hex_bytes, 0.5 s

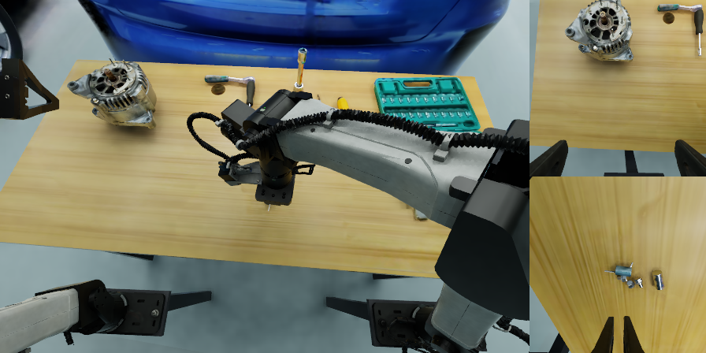R 19 504 185, 4 100 -4, 18 3 98, 10. L -351 260 235, 1 89 46, 100 1 -4, 94. Camera 575, -1 91 41, 100 2 0

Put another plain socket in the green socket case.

8237E08E0806803860E85800800800800800800000
